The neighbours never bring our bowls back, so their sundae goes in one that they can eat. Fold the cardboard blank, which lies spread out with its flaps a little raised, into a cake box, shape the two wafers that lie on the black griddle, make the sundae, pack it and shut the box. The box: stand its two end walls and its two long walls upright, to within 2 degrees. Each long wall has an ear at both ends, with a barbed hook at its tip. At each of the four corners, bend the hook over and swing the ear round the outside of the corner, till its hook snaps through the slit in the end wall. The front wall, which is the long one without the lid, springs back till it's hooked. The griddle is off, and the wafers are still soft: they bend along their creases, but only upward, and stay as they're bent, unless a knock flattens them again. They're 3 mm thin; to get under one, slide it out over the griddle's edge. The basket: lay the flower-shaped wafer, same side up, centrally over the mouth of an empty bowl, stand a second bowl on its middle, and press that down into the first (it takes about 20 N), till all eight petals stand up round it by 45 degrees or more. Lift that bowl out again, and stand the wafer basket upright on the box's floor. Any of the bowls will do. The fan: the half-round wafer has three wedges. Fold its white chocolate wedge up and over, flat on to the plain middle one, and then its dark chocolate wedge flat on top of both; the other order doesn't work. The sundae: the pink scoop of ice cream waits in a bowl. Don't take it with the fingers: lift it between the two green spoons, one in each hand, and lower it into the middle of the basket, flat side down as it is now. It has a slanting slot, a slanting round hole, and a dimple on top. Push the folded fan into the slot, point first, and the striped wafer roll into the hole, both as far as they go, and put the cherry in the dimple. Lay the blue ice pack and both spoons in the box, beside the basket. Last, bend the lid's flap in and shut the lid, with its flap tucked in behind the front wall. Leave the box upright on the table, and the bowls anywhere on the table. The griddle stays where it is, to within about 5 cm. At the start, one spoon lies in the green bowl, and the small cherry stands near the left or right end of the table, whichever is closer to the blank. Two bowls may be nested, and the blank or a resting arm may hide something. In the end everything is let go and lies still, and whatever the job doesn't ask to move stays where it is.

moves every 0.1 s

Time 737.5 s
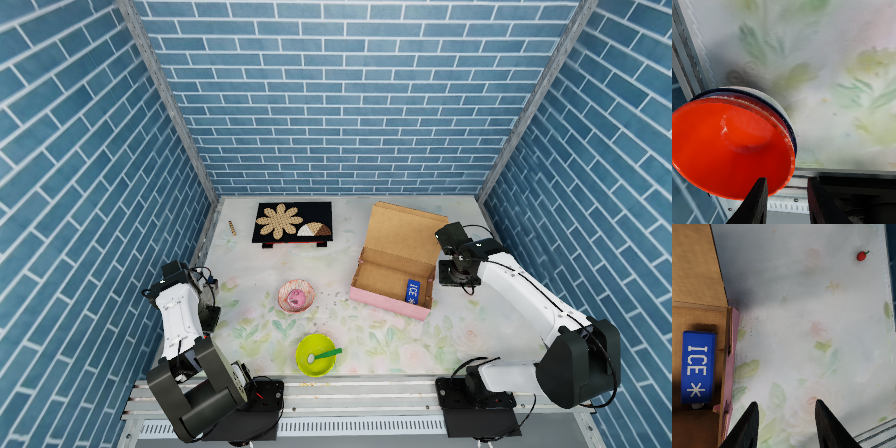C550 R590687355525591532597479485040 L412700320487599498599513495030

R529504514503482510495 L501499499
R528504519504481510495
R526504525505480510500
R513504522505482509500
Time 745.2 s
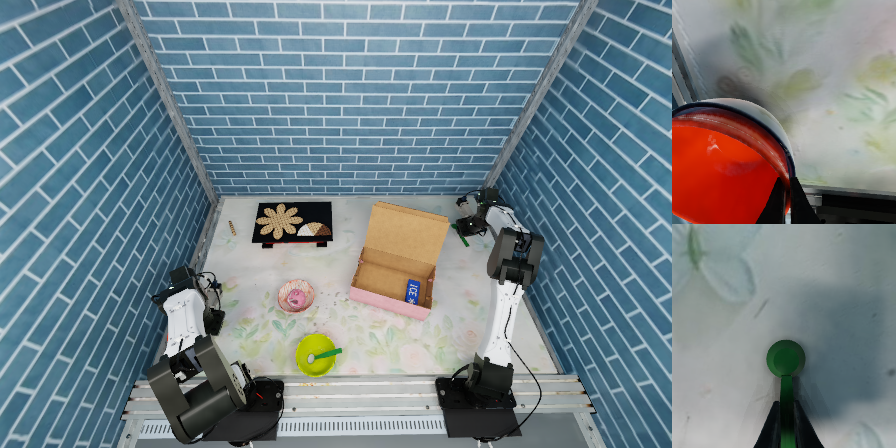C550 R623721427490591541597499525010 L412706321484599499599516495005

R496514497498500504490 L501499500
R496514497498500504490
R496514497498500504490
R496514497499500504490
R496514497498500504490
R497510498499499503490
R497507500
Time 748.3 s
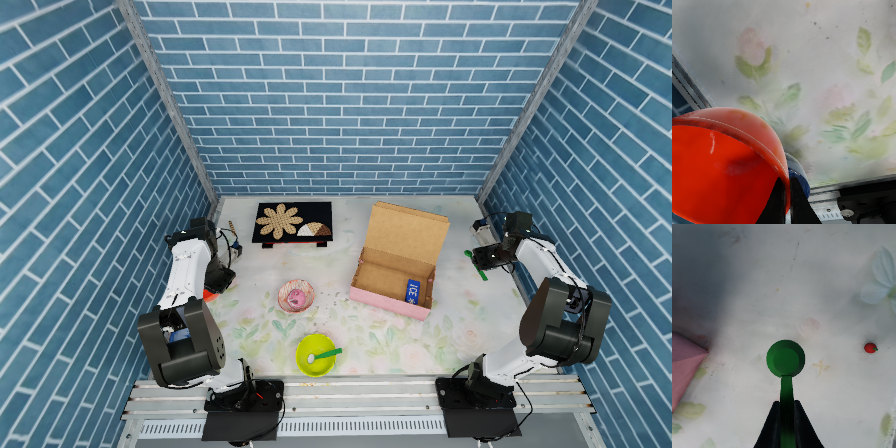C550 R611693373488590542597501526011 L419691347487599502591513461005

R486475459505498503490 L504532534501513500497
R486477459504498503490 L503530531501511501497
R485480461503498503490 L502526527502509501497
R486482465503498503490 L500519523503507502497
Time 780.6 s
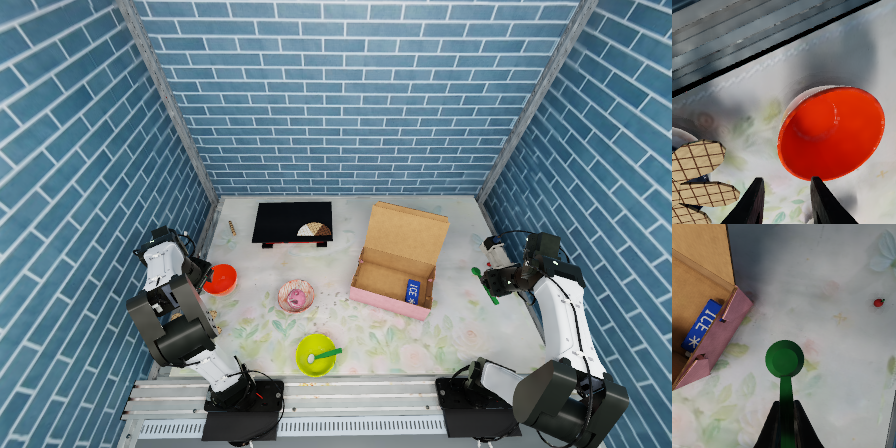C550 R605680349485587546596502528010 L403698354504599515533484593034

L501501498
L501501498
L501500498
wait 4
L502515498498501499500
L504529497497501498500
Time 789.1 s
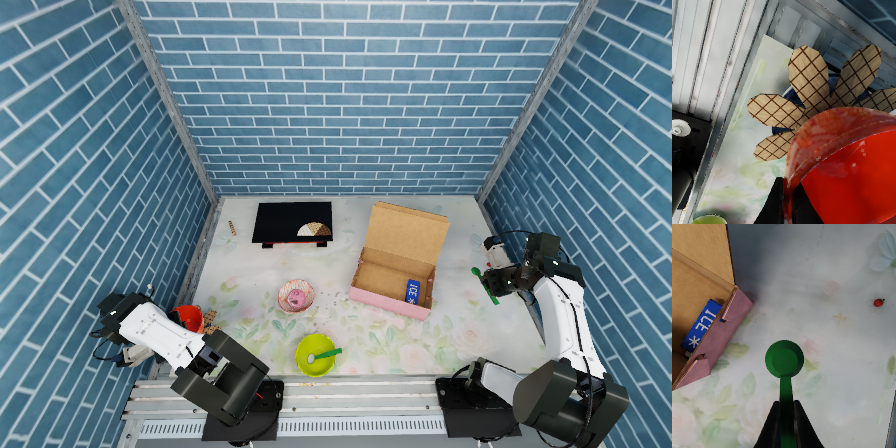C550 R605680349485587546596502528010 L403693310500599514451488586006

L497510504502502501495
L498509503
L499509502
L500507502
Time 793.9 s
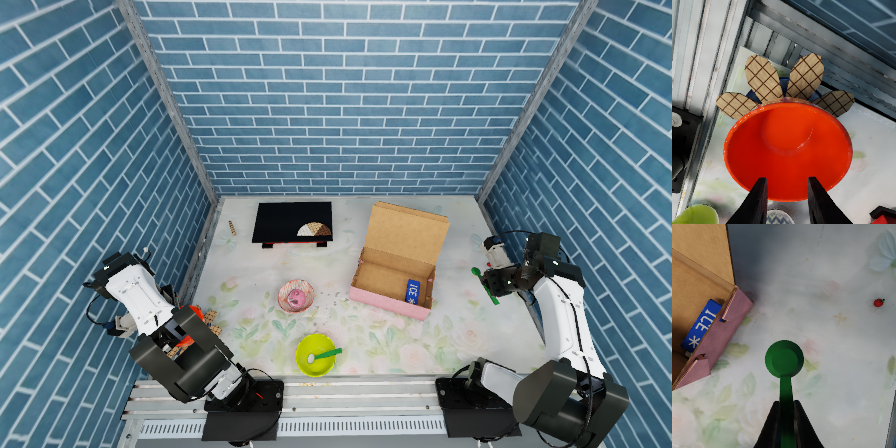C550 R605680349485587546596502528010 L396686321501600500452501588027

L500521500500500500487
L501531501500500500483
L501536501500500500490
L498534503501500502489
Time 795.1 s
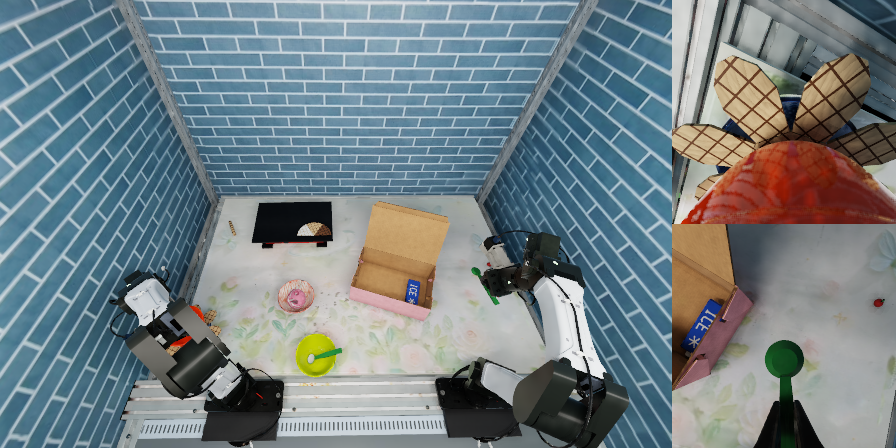C550 R605680349485587546596502528010 L397705321502600499452502588000

L504529497
L506530496498500497500
L507531495497500496500
L507526494497500496500
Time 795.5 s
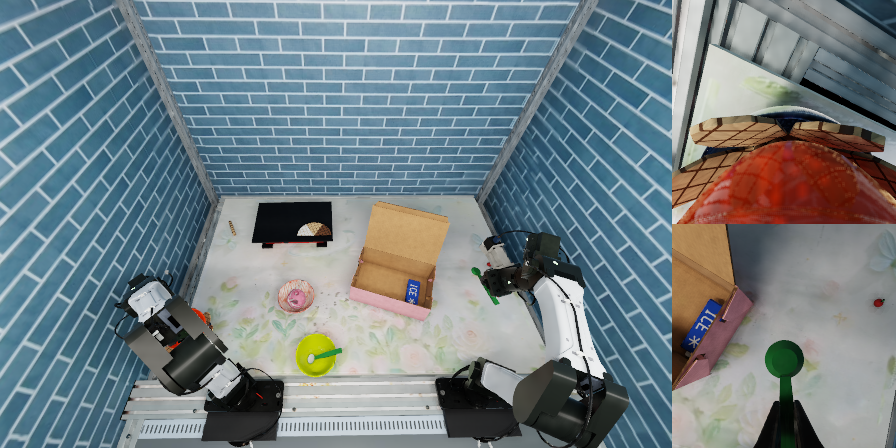C550 R605680349485587546596502528010 L397710321501600499452502588000

L508523495498500496500
L508519495499500497500
L510521494498500496500
L511524493498500496500
L511527492497500495500
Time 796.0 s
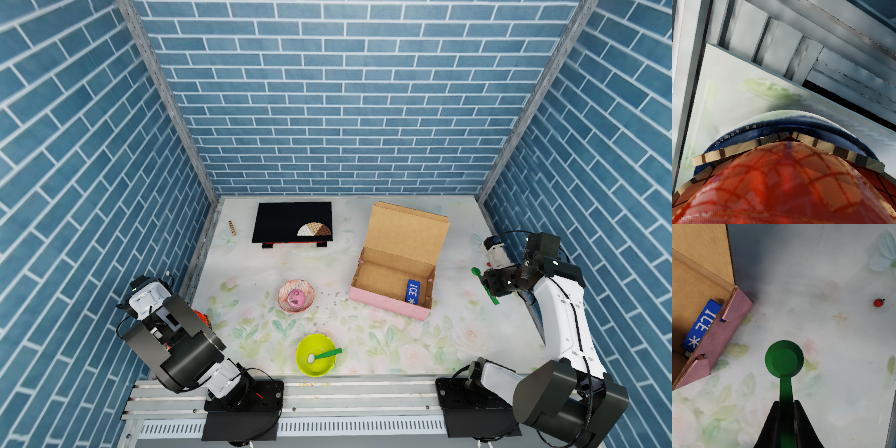C550 R605680349485587546596502528010 L397711321502600498452503588000

L512530492497500495500
L512529492497500495500
L511528493498500496500
L510526494498500496500
L510527494498500496500
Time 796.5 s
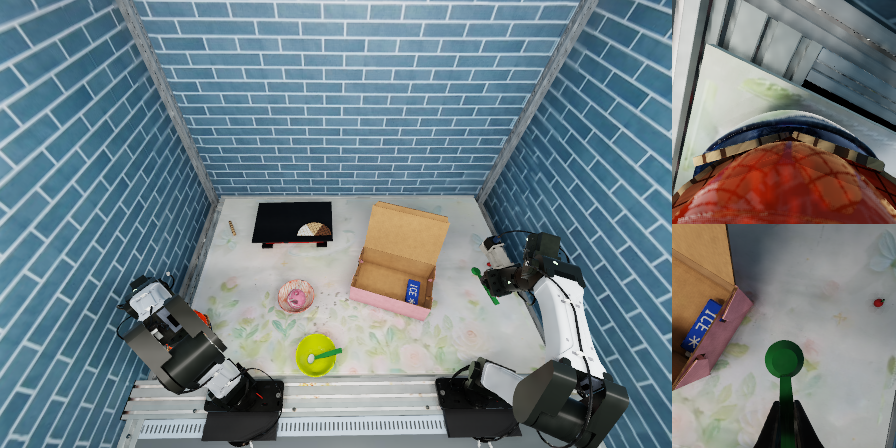C550 R605680349485587546596502528010 L397711321501600498452502588000

L510526494498500496500
L509526494498500496500
L510526494498500496500
L510526494498500496500
L510526494498500496500
L510527494497500495500
L508514494499500496500
L507500495501500498500
L505481496502500498514
L501461501503501500508
L501444499503501500513
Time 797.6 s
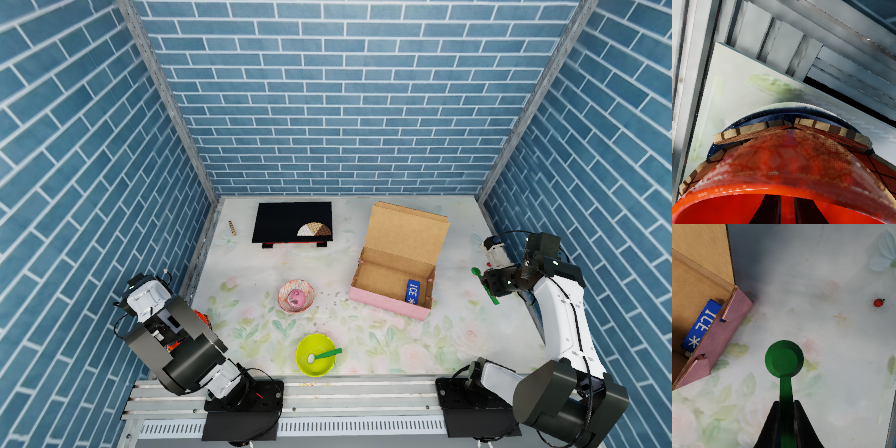C550 R605680349485587546596502528010 L396706321501600499452502588011

L502436496504501501506
L515459482505500500513
L524483473505501498508
L526499471505501497500
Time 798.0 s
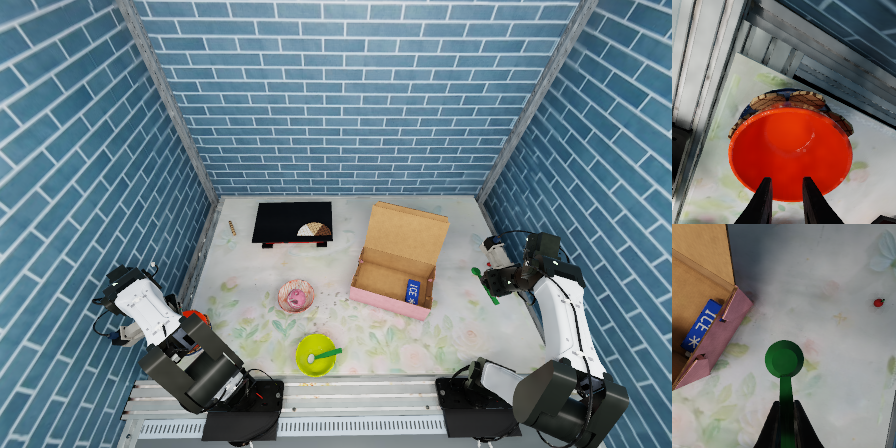C550 R605680349485587546596502528010 L396692319496600504451494587023

L520504481504502497500
L514503488505503499507
L510501491505503501507
L509500491506502502500
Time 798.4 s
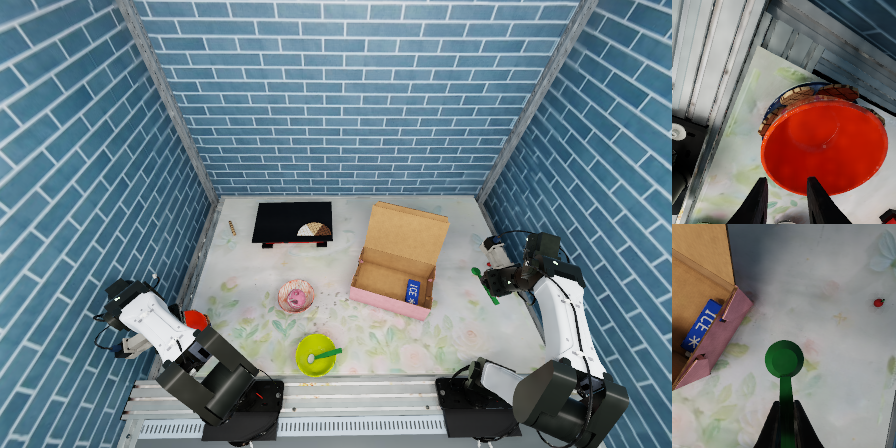C550 R605680349485587546596502528010 L401692313496600507451492587029

L508499492505502502500
L508500493505503502500
L508501493505503501500
L508501492505502501500
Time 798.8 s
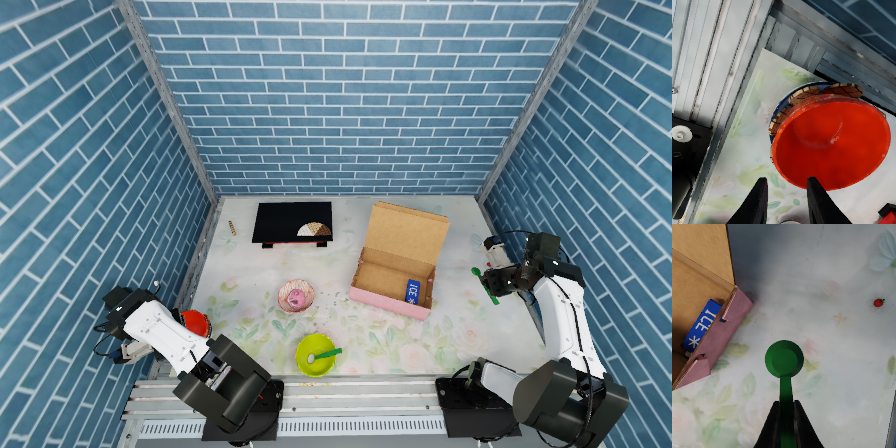C550 R605680349485587546596502528010 L402691310493599510452488587029

L507501495504502501500
L506502498503503500500
L505503500502503499500
L504503501502502499500
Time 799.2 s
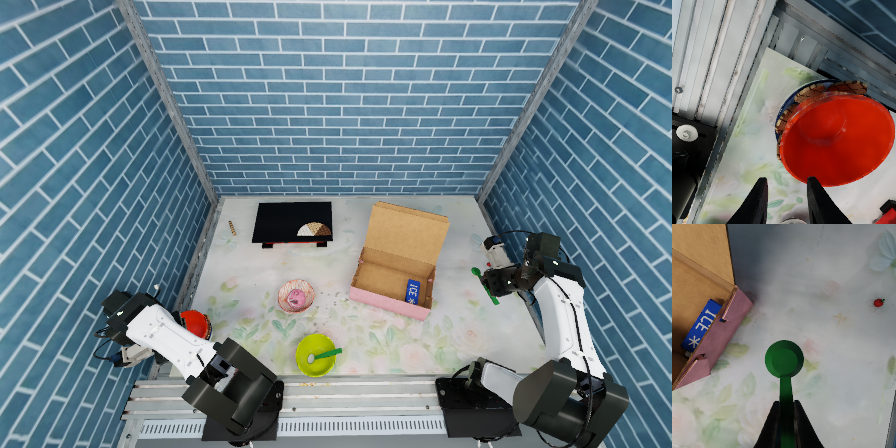C550 R605680349485587546596502528010 L403690309493599511452487587029

L503503500
L503503501
L503503501
L503503501
L503503501
L503503501
L503503501
L502503501
hold
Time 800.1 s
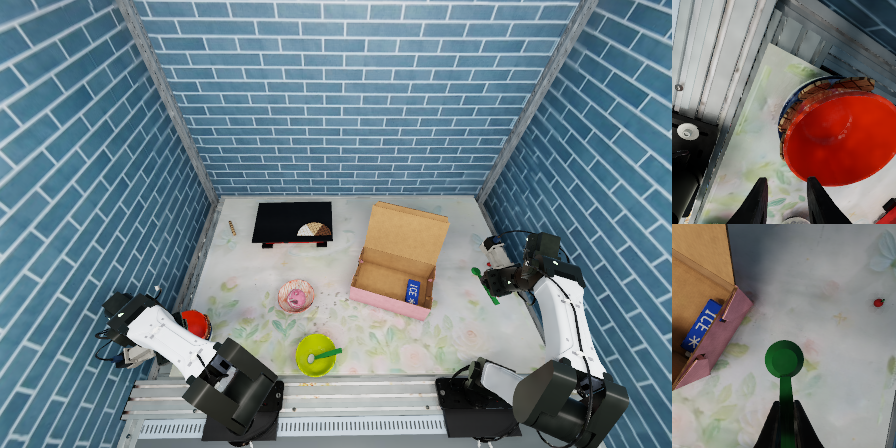C550 R605680349485587546596502528010 L404691308494599512453487587029

hold
hold
hold
hold
hold
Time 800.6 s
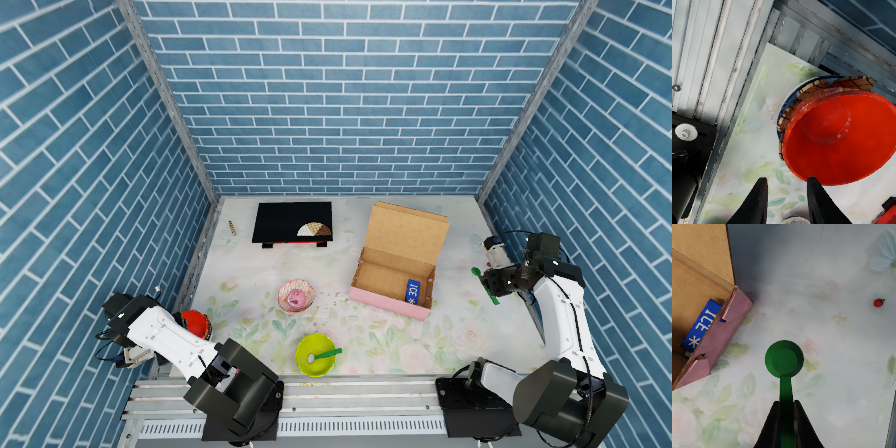C550 R605680349485587546596502528010 L404691309494599513453486587029

hold
hold
hold
hold
L499508500504500503500
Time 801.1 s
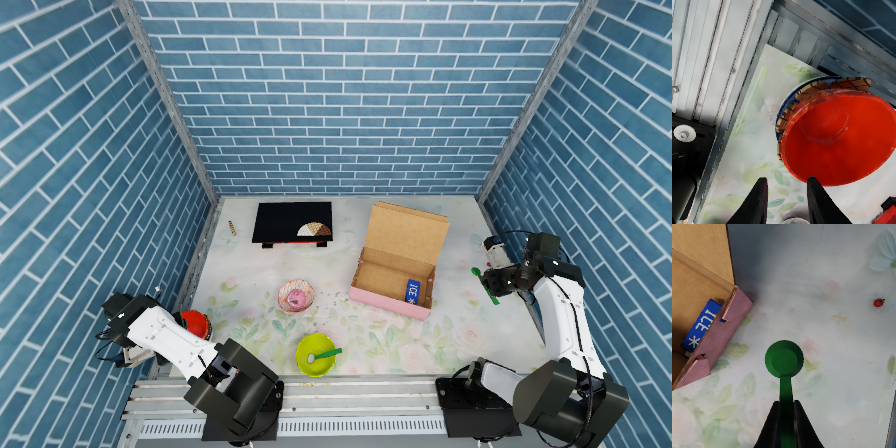C550 R605680349485587546596502528010 L404692309493599513453485587029

L497516500508500506500
L496519501508500507500
L493516505508501507500
L491514510505502504500
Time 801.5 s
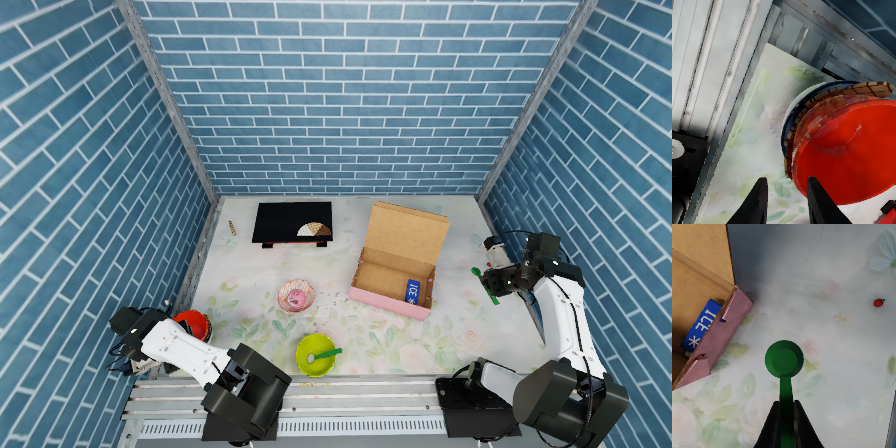C550 R605680349485587546596502528010 L405697308489598519453479585029

L492516511502502502500
L494514509
L495513507
L496507504
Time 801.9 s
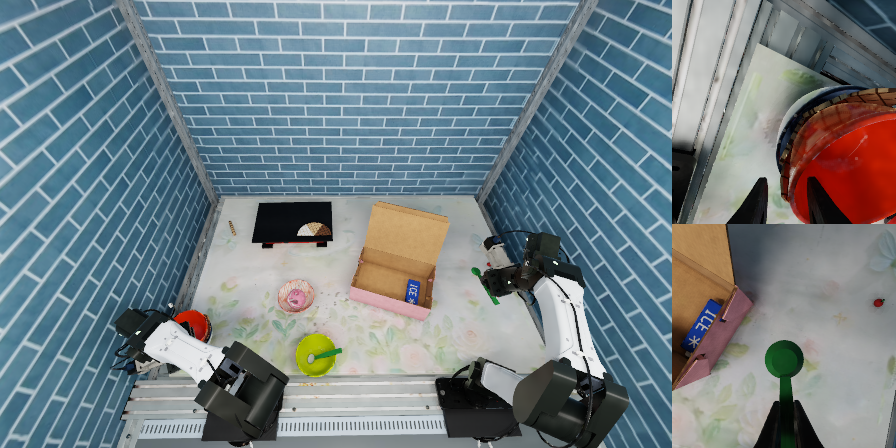C550 R605680349485587546596502528010 L403702309489597520454477586029

L496503504
L497502503500499500471
L498502502500499499471
L499502502500499499489
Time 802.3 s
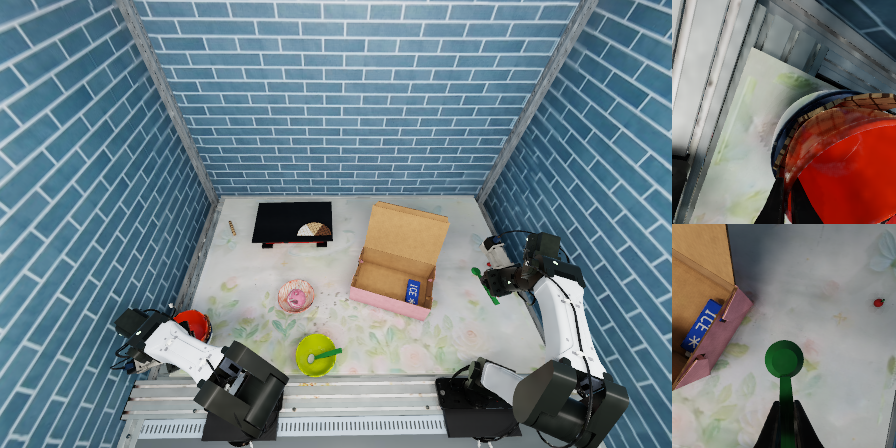C550 R605680349485587546596502528010 L403702310487597521455475586006

L501502501499500499495
L501502501499500499495
L501502501499499499495
L501502501
L501502501
L501500501
L501498500500500500495
L499488500501500501495
L497478501501500502495
L497472501
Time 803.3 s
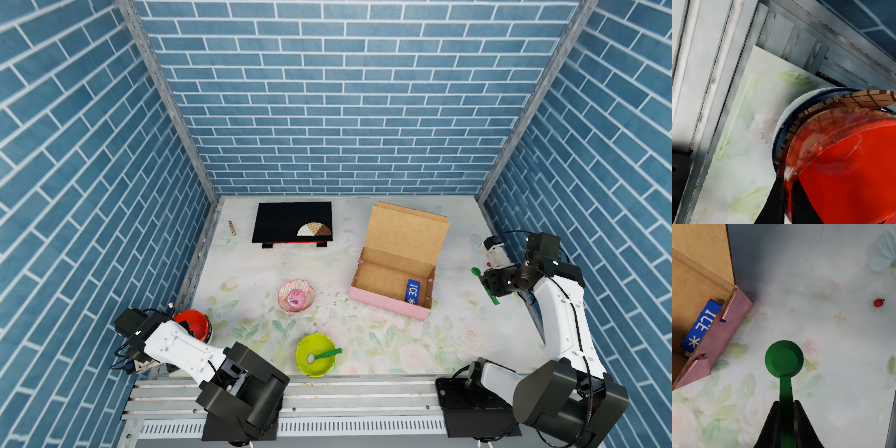C550 R605680349485587546596502528010 L403700310487597521454475585006

L496470500
L499471499498500500495
L502472498495500497495
L502467499494500496495
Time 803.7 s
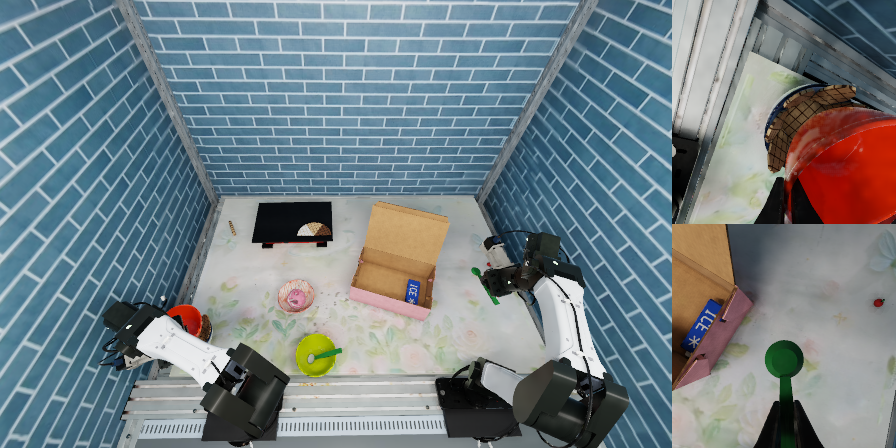C550 R605680349485587546596502528010 L402691310486597521455475586006

L502465498493500495495
L503464498492499494495
L504465496492499494495
L505472510493506495495
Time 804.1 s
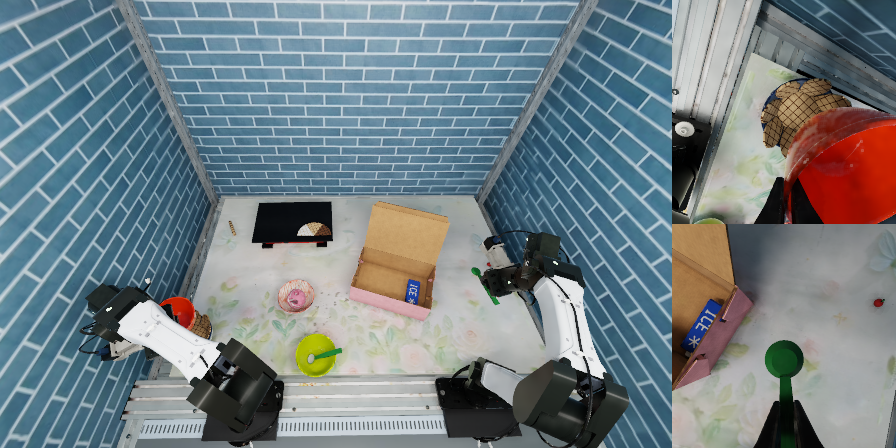C550 R605680349485587546596502528010 L401680311490598516455481587006

L506479524495513496495
L506488522496511497495
L502494526498513499495
L499497531499515501495
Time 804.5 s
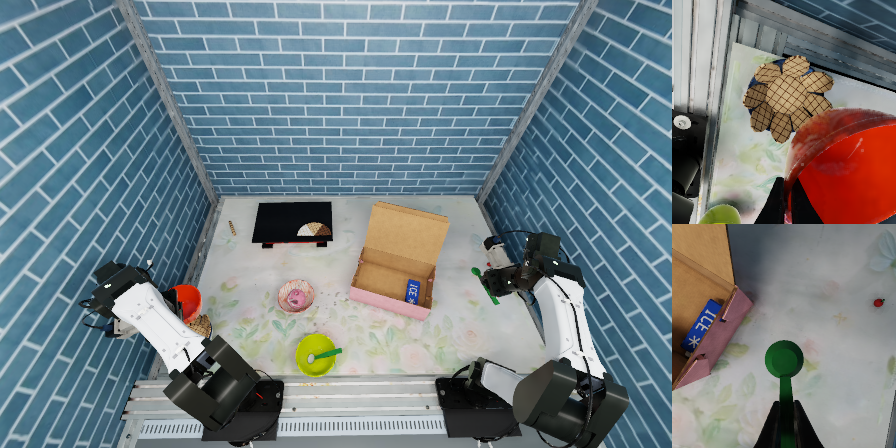C550 R605680349485587546596502528010 L403678318495599514468485594006

L497497527500513502495
L496500534501515502495
L496503538502517502495
L495501533502514502495
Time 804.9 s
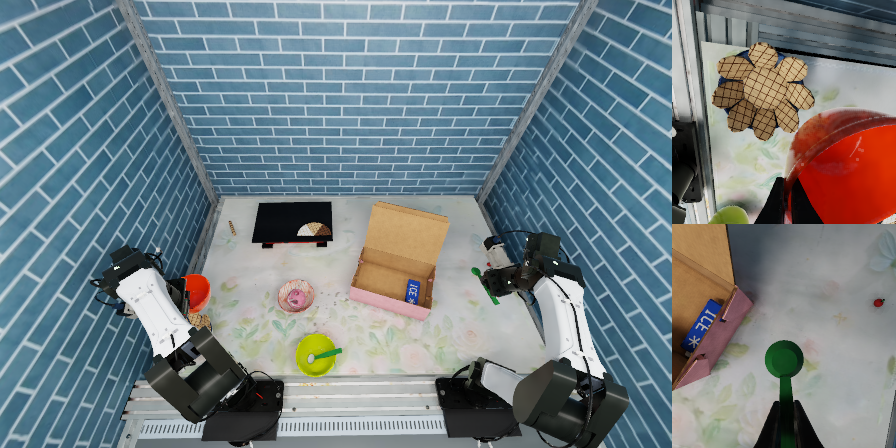C550 R605680349485587546596502528010 L404679328499599513484487598006

L495506537503516502495
L495509539503518502495
L495507534503515502495
L497512537503517502495
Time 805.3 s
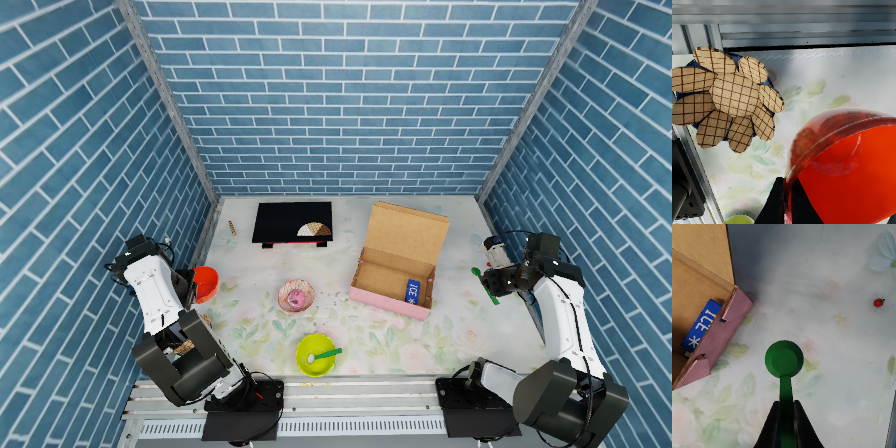C550 R605680349485587546596502528010 L404684336501599513499487599006

L497515537503517502495
L497515534503515502495
L499520533502515501495
L499521530502514501495
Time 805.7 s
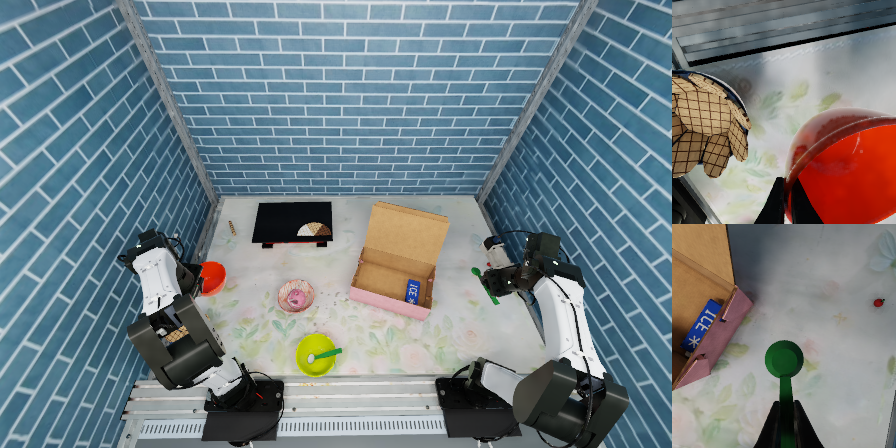C550 R605680349485587546596502528010 L404689344503599513512487598006

L500522527501513500495
L501522523501512500495
L502515516501508500495
L501512514501507500495
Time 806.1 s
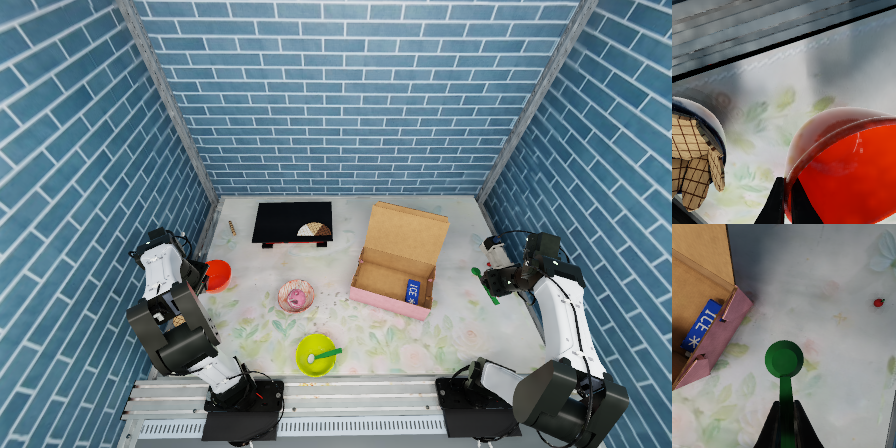C550 R605680349485587546596502528010 L404695350504599513524486596006

L501511514501506500495
L501512514501506499495
L501512513501506499495
L502511512501505500495
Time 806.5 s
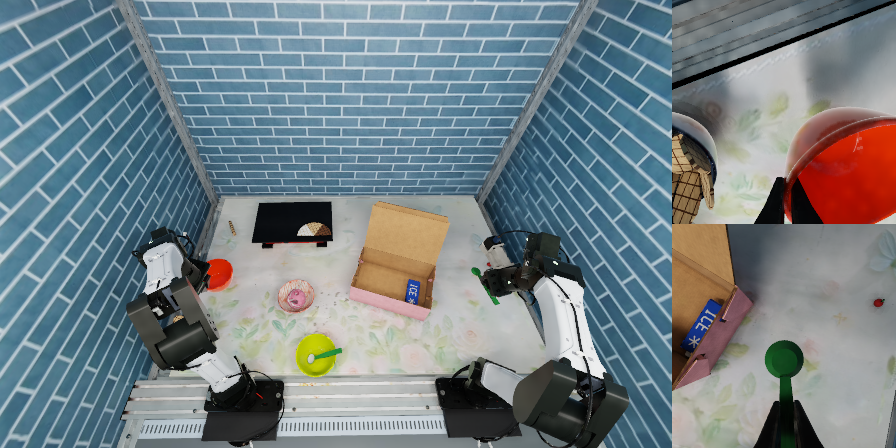C550 R605680349485587546596502528010 L403698352504599514528485595006

L502511512500505500495
L503511511500505499495
L502510510500505499495
L501507508500503499495
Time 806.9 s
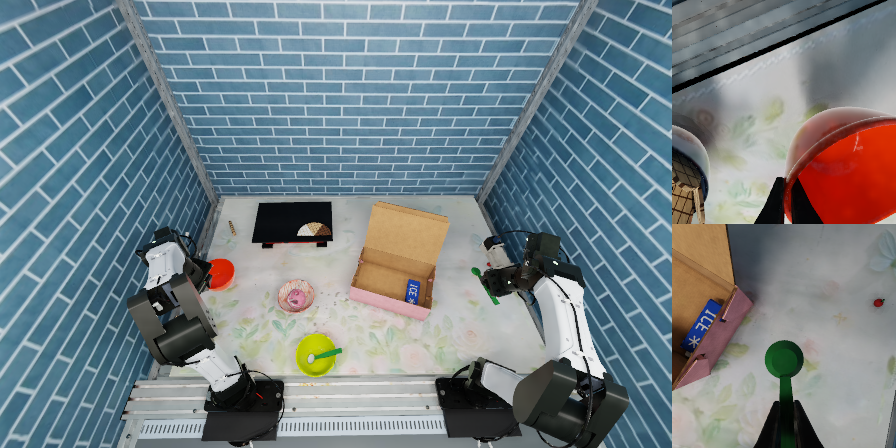C550 R605680349485587546596502528010 L403700354504599514531485594006

L502505507
L503504506
L503503505
L503503505
L503503505
L503503505
L503503505
L502503505
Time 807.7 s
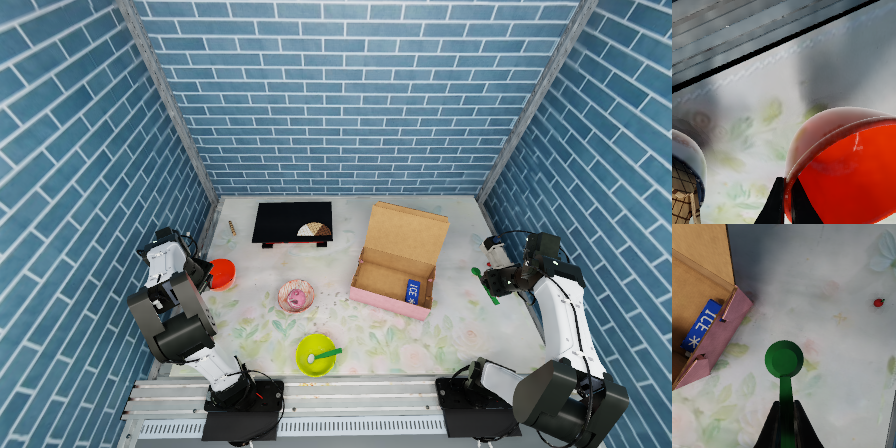C550 R605680349485587546596502528010 L403701354505599513532486594006

L501501504
L500499503
L499498503
L499498503
L499498503
L499498503
L499498503
L499498502
L499498502
L499498502
L499498502
L499498502
L499498501
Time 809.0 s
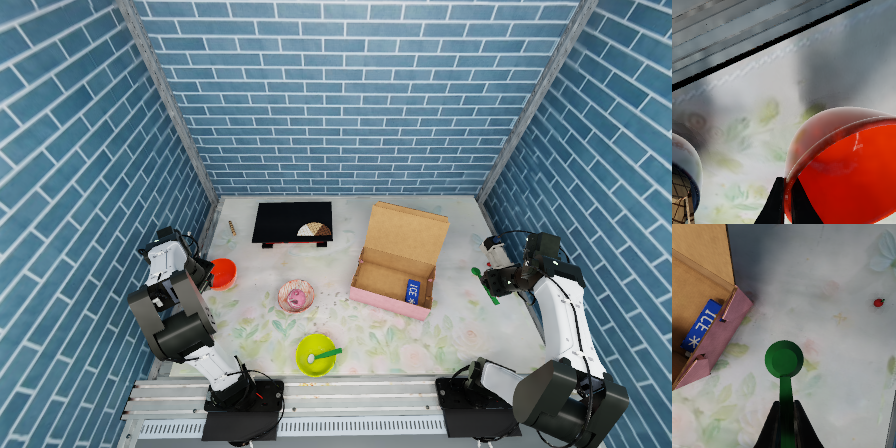C550 R605680349485587546596502528010 L404701355506599514532485594006

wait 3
L497508500499500502495
L495517499497500504495
L495521498497500503495
L497524496496499503495
L498522494497499502495
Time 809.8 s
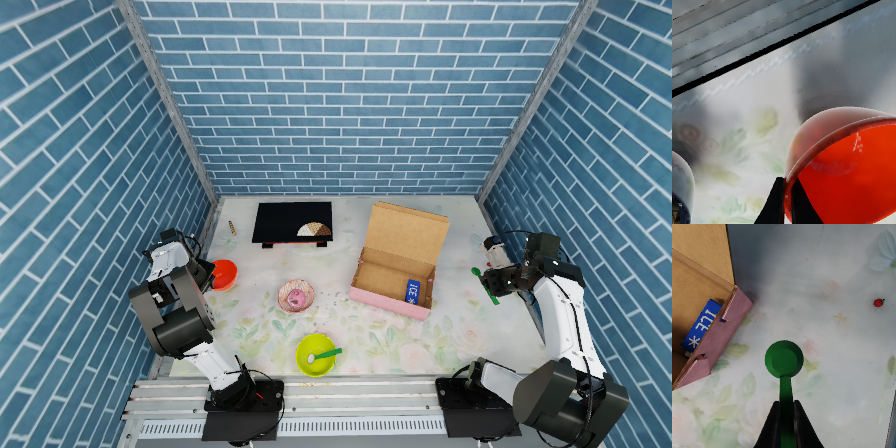C550 R605680349485587546596502528010 L403706356504599513533486593006

L498520495498499502495
L499515495
L499510495
L499507495498499501525
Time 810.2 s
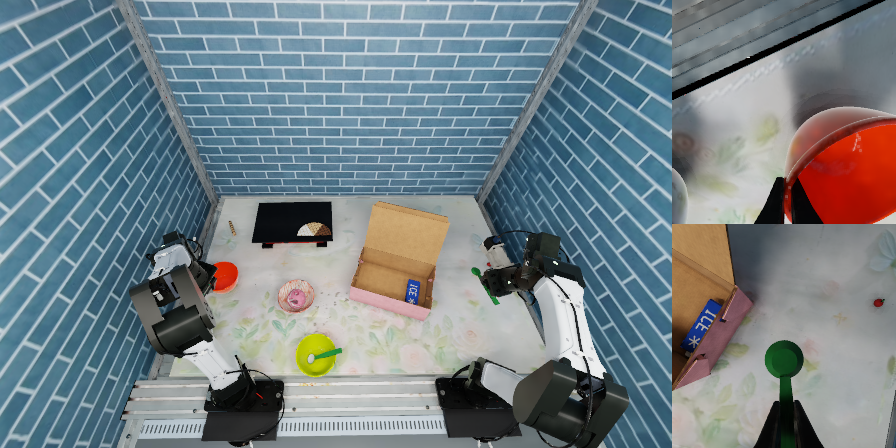C550 R605680349485587546596502528010 L403708357504599514533486593009

L499506494498499501525
L500506493497499501519
L501507492497499500500
L501507492497499500500
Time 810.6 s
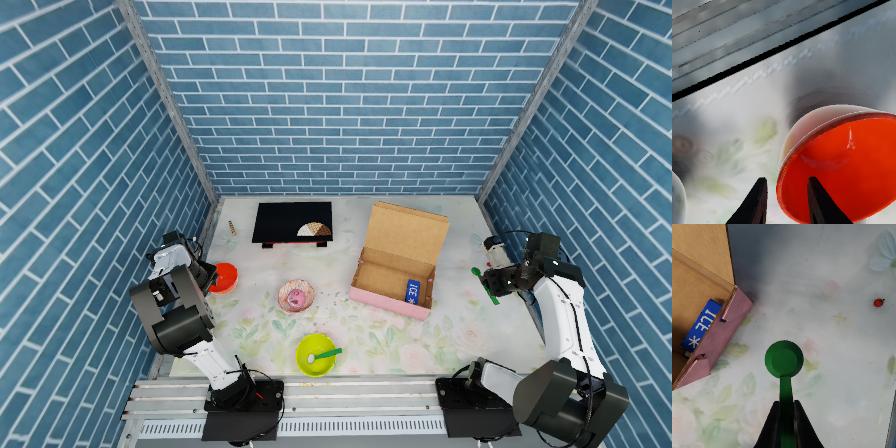C550 R605680349485587546596502528010 L402708357503599514533486593030

L501506492497499500500
L501507491496499500500
L501507491496499500500
L501507491496499500500
L502506492497499499500
L503506493497499499500
L498487492498499500500
L493468490500498502500
L493456489500498502500
L494449489501498503500
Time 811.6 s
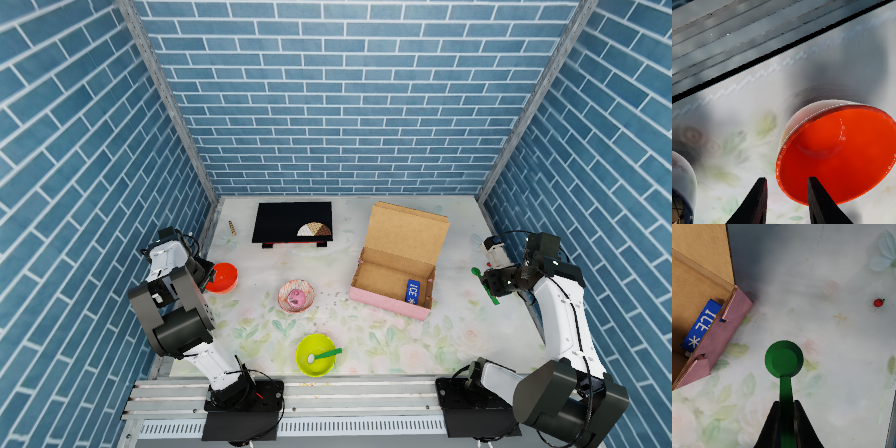C550 R605680349485587546596502528010 L401702357503599515533485593030

L500459474501491503500
L506472459500484502500
L507485460498484501500
L507488460499481501500
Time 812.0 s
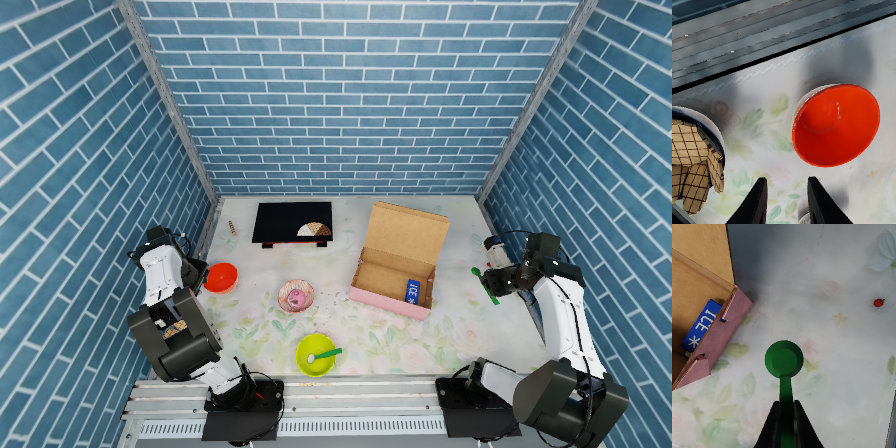C550 R605680349485587546596502528010 L402692350499598518524483596030

L505488463502479502500
L506488458504475503500
L505485457505473504500
L506487459506473504496
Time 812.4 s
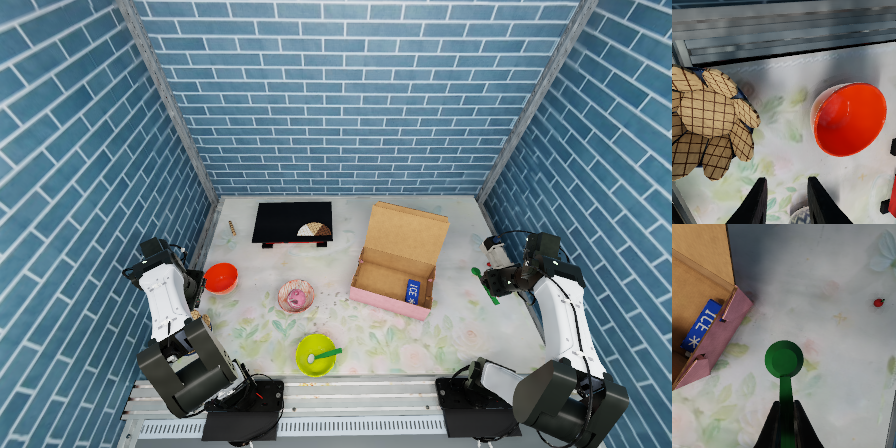C550 R605680349485587546596502528010 L404687339492597523504477597030

L506492460505473503500
L508498460505473503500
L508500461506473502500
L508503463507473502500
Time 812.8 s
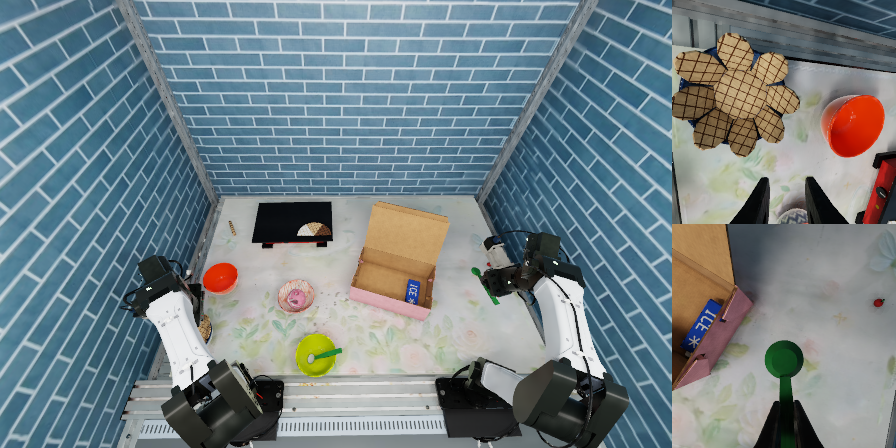C550 R605680349485587546596502528010 L407685328483594528482469593027

L507504464507472502500
L508508466507473502500
L507510467507473501500
L506513469507473501500
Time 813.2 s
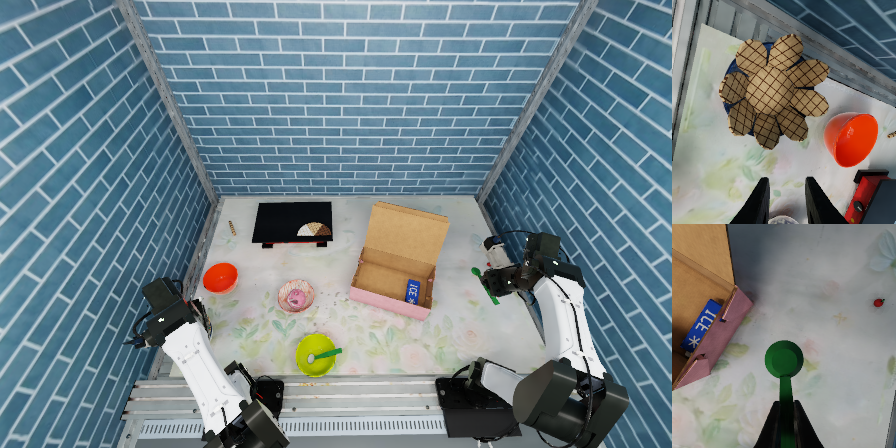C550 R605680349485587546596502528010 L410686319473591532462459583027

L505514471508474501500
L503512479505480501500
L502511481505481501500
L501512484504483501500
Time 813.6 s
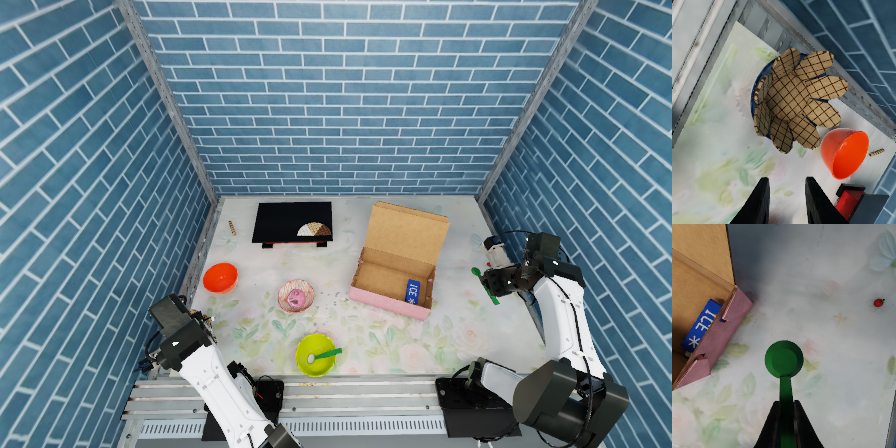C550 R605680349485587546596502528010 L412689313466588534449452571027

L502513484505483501500
L500510486504486501500
L499509488503488501500
L499510490503489500500
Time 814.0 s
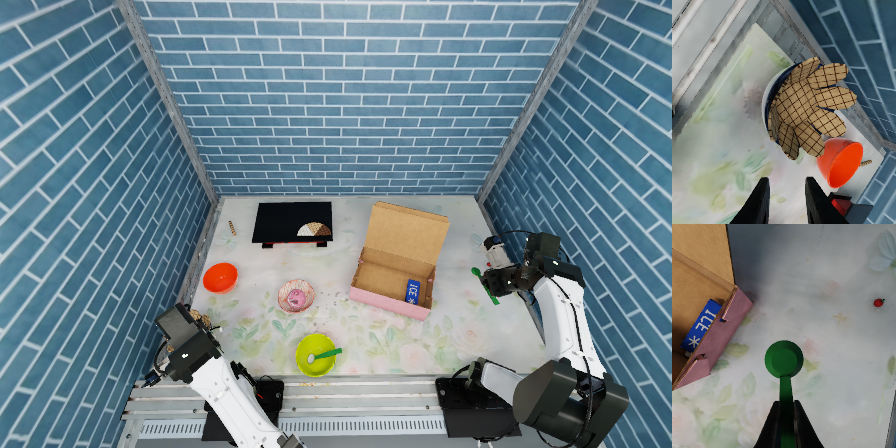C550 R605680349485587546596502528010 L412691311462586535442449563027

L501511491504490500500
L501511491504489501500
L501510492504490501500
L500508494503492500500
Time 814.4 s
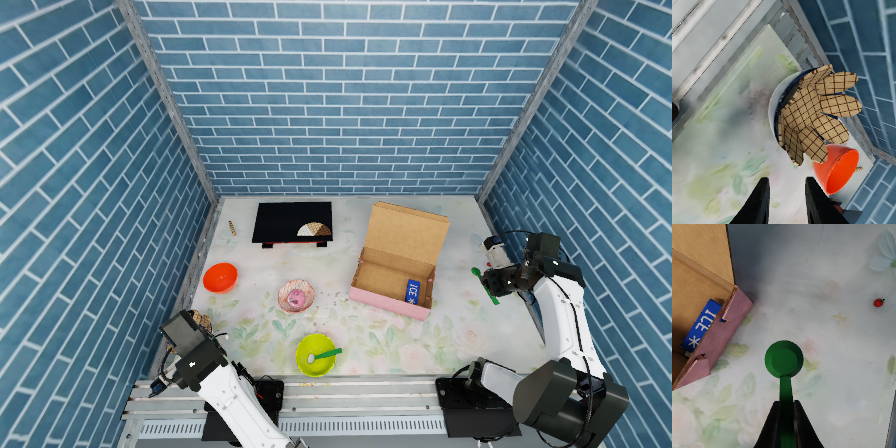C550 R605680349485587546596502528010 L413693309459584536437446555027

L499506495501494500500
L498505496500496500500
L499504496
L499504496
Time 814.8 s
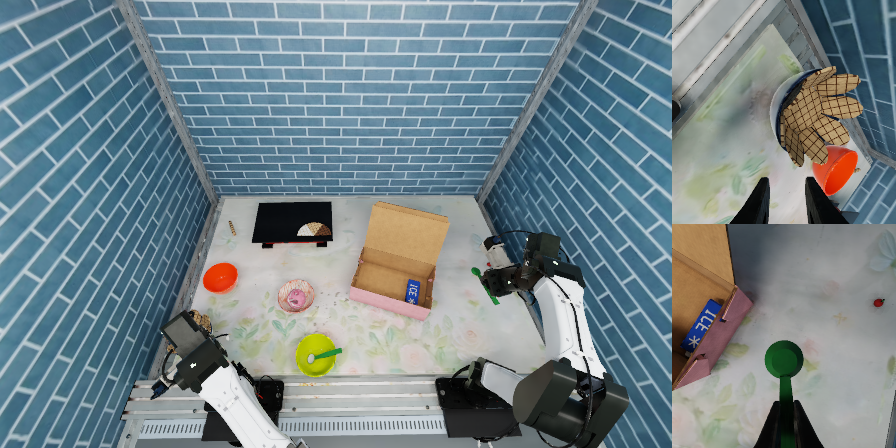C550 R605680349485587546596502528010 L413693309459584536436446554027

L499504497
L499504496
L499504496
L499504496
L499504497
L499504497
L499504496
L498504496
L499504496
L499504496
L499504496
L499504497
L499504496
L499504496
L499504496
L499504496
L499504496
L499504496
L499504496
L499504497
L499504497
L499503497
L499503497
L499502497
L498502497
L496508499502499502500
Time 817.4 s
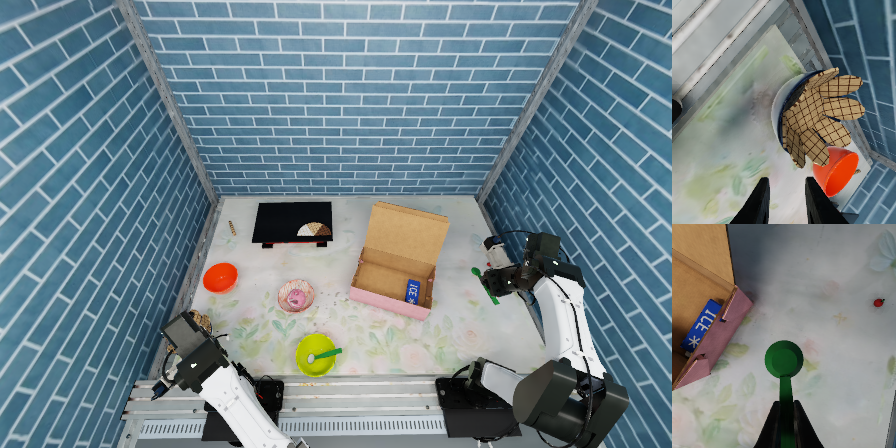C550 R605680349485587546596502528010 L413694308459584535435446553027

L493513501504500503500
L491516503505502504500
L490513507507504504500
L492506509506505505500
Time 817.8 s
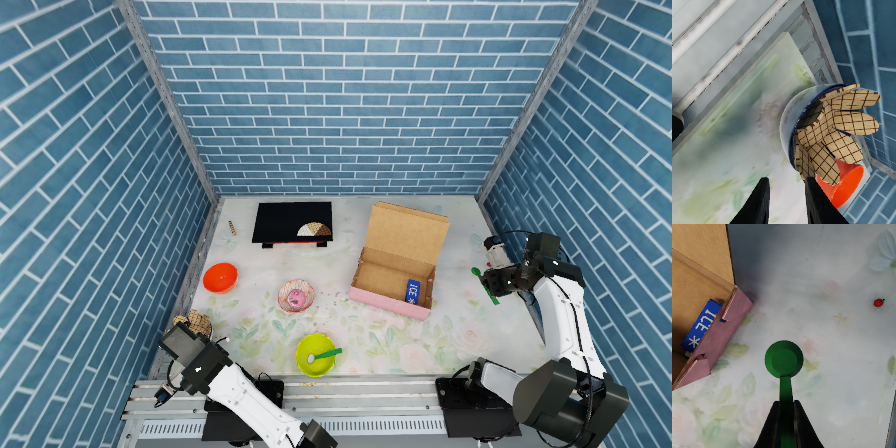C550 R605680349485587546596502528010 L412700307458584535433445550027

L494500509505505505500
L494501510503504504500
L493507510501503502500
L492511509
